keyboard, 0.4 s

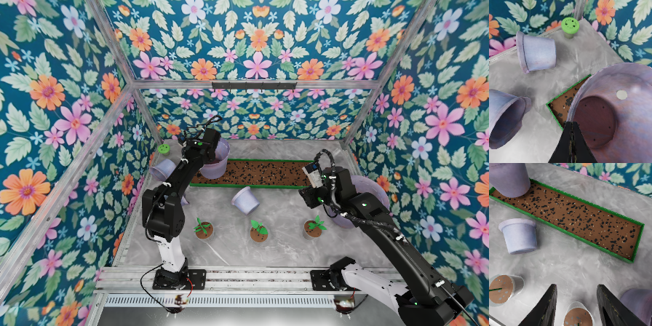R 238 644 373, -29 72 63, 90 0 43, 46. L -226 685 556, -49 72 49, 60 -12 79, 2. Camera 890, 0 79 62, 100 0 0

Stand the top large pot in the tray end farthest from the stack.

L> a1 f17 s1 x2
